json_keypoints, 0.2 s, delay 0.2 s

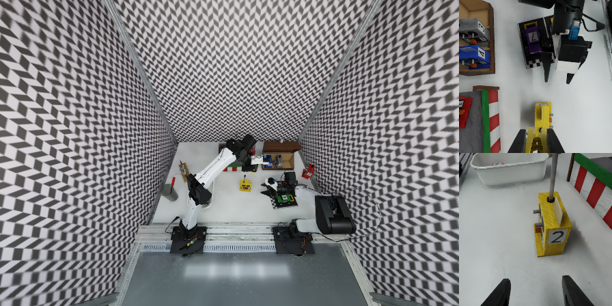R 241 -152 88, 19 88 -43, 98 -21 0, 45. L 289 -78 256, -1 -55 -83, -99 10 -5, 18. Camera -112 59 896, 63 1 -77, 0 -100 -1
{"right": {"points": [218.6, -258.0, 139.5, 209.5, -145.2, 88.0, 273.2, -158.8, 88.0]}, "left": {"points": [290.4, -11.8, 356.6, 270.3, -76.2, 255.5, 308.0, -79.8, 257.5]}}

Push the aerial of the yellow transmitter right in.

{"right": {"points": [218.5, -257.9, 139.5, 209.7, -145.1, 88.2, 272.6, -158.6, 88.2]}, "left": {"points": [291.4, -13.2, 343.0, 269.5, -73.9, 240.5, 301.8, -77.1, 240.7]}}
